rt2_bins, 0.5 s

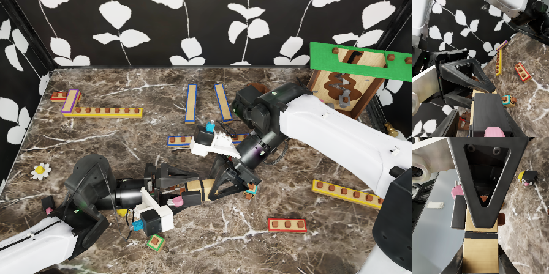R 198 -5 192, -51 69 -52, 80 16 -57, 31. L 195 38 203, 11 -99 -8, -62 -1 -78, 48. Camera 1 5 712, 53 1 -85, 0 -100 -1

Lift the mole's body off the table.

0 128 128 128 130 128 127 255 124 166 130 129 133 136 118
